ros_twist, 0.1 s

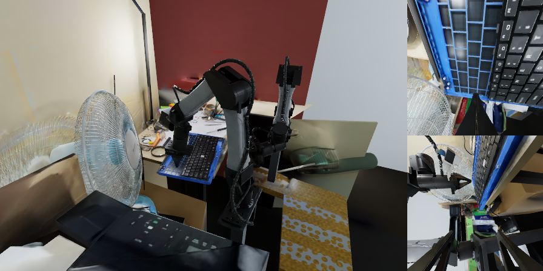R 78 108 45, 71 67 -21, -9 -22 -97, 74. L 301 242 25, 15 5 -99, -95 -27 -16, 0. Camera -159 897 606, 40 -77 -49, -89 -46 0

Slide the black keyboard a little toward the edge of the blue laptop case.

right_twist: {linear: {x: -0.004, y: 0.008, z: -0.027}, angular: {x: 0.00, y: -0.02, z: -0.01}}
right_gripper: {position: 0.074}
left_twist: {linear: {x: 0.000, y: 0.000, z: 0.000}, angular: {x: 0.00, y: 0.00, z: 0.00}}
left_gripper: {position: 0.000}
